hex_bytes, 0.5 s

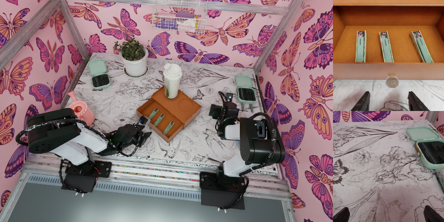R 322 783 516, 23 48 85, 97 -5 -23, 91. L -80 817 391, 57 53 62, 73 1 -68, 47. Camera 851, 2 85 53, 100 -3 0

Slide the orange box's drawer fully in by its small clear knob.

8008008008008008000008037FE89A8158007FF7F1
